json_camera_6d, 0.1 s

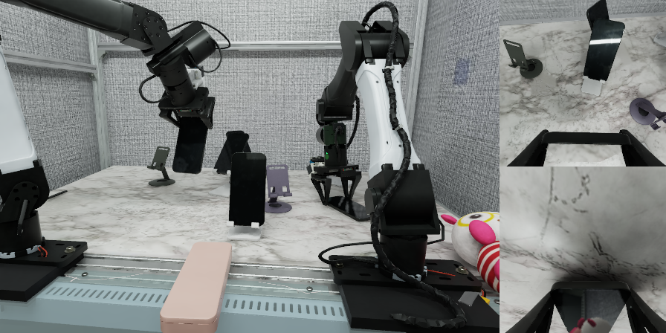R 229 85 817, 5 99 9, 91 -8 40, 73. L -134 -104 749, 13 55 82, 98 7 -20, 73. Camera 276, 0 -98 -22
{"right": {"position": [0.229, 0.085, 0.817], "rotation": [-0.404, -0.061, 0.913, 0.913, -0.083, 0.399], "gripper": 0.073}, "left": {"position": [-0.134, -0.104, 0.749], "rotation": [0.167, -0.832, 0.529, 0.977, 0.067, -0.204], "gripper": 0.073}}

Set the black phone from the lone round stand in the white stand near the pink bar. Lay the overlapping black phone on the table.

{"right": {"position": [0.229, 0.085, 0.817], "rotation": [-0.404, -0.060, 0.913, 0.913, -0.083, 0.399], "gripper": 0.066}, "left": {"position": [-0.134, -0.104, 0.749], "rotation": [0.167, -0.832, 0.529, 0.977, 0.067, -0.203], "gripper": 0.062}}
